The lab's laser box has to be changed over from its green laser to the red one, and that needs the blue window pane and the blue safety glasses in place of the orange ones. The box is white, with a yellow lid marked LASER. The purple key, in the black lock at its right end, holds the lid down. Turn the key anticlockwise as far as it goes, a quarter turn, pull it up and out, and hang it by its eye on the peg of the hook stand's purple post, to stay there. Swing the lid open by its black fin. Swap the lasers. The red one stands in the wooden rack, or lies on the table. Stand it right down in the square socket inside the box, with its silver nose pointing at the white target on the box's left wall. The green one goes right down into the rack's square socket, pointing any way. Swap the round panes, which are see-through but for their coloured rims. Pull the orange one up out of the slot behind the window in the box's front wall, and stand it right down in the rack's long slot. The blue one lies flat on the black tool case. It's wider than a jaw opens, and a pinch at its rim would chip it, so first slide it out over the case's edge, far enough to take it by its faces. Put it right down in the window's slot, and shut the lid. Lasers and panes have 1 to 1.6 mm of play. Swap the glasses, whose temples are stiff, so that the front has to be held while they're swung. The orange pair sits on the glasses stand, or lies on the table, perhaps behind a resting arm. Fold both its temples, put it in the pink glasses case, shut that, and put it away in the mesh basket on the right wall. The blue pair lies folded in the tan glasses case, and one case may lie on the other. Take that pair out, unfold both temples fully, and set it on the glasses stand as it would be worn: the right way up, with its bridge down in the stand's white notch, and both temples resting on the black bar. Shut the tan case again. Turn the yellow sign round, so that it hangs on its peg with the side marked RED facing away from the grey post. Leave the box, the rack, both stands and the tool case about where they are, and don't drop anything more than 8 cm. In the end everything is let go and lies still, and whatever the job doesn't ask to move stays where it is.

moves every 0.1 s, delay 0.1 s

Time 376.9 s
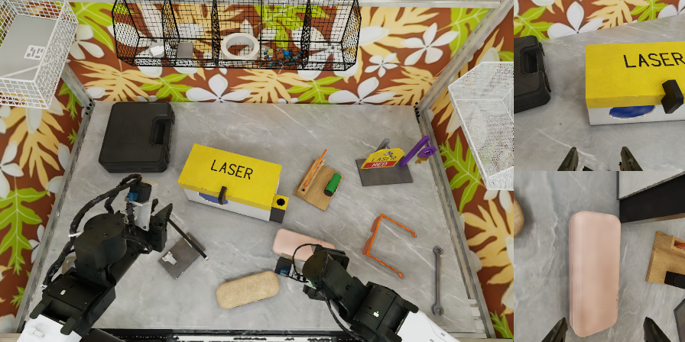C563 R542681289487578561531445577059 L451662312530548582594498467032

hold
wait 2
R499502503496500504500
R499503505493499508500
R497505509489497513511
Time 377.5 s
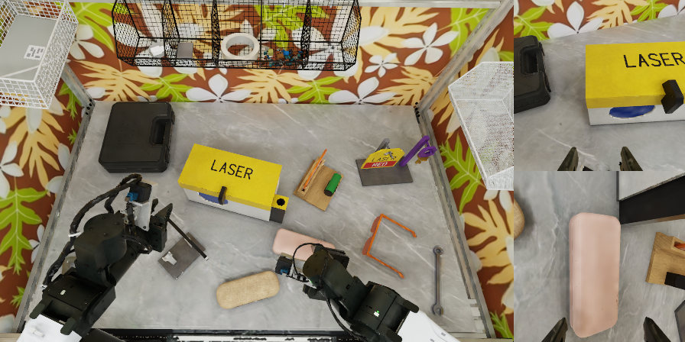C563 R542681290487579560533446578059 L451662312530548582594498467032

R492506510486494518511
R487506511485491521515
R482504510484489524509
R480502509485487526513
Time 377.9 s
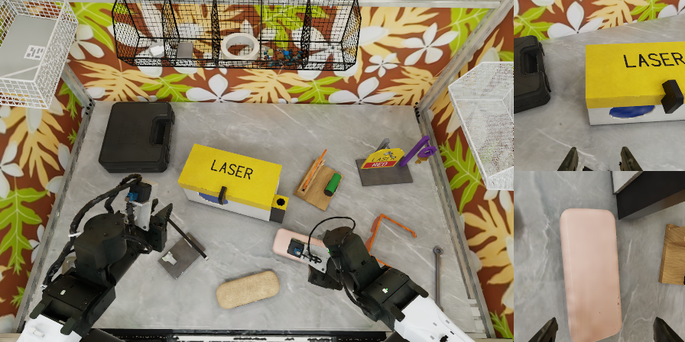C563 R545685294477584549543463583075 L451662312530548582594498467032

R479501509485487527509
R479503508486487527512
R480503507487487526508
R482501503492489521500
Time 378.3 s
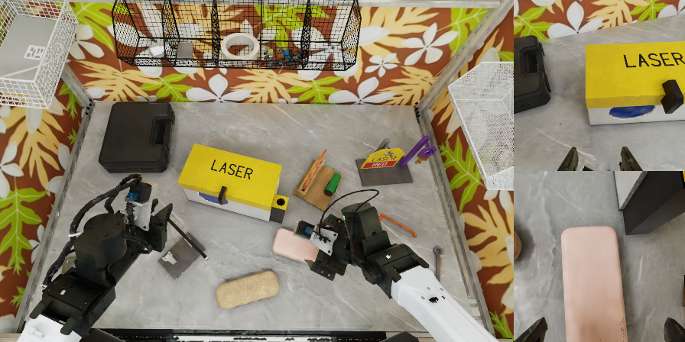C563 R544691300454583531545491589092 L451662312530548582594498467032

R484500499496491515500
R487501497500492510500
R490504497500493507500
R493509496500495505500
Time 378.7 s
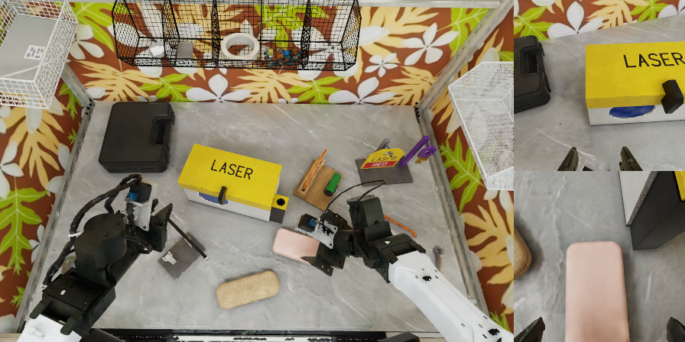C563 R541692301446579527542498591092 L451662312530548582594498467032

R494512495499496504500
R496514494499496504500
R497514492498496504500
R497511491497496503500
